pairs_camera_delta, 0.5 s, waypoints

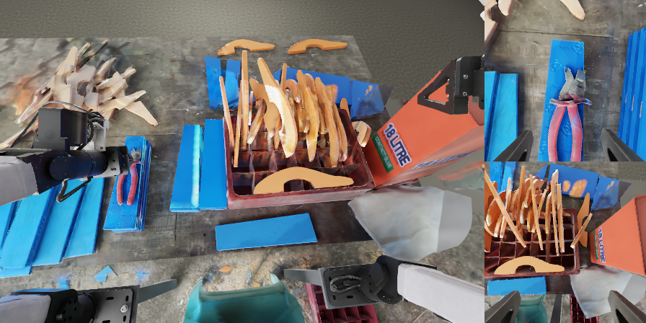R 329 -101 338, -7 -8 99, 100 -3 7, 92. L -331 -1 575, -5 -4 100, 99 -11 5, 69. Camera 688, 5 -43 -90

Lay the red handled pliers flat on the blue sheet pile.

R: position x=+0 y=+0 z=+0 | L: position x=+1 y=+10 z=-28 rotation rx=-3.7 ry=-0.1 rz=-0.2 grip=+1
